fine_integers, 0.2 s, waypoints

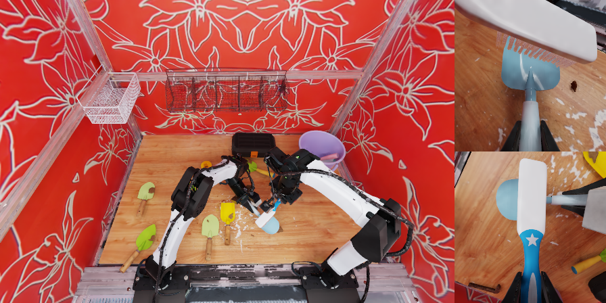R 232 -140 181, 2 0 -100, 77 64 2, 21. L 248 -48 62, -55 -56 -62, -65 75 -10, 20. Camera -129 63 894, 64 0 -77, -1 -100 0
23174,-14042,18148,13273,28229,112,2146,24822,-4757,6240,7410,-21604,4930,2008

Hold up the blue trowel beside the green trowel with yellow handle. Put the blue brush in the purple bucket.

24791,-16720,19471,13364,28280,-246,0,24624,-4544,6244,7543,-21515,4844,0
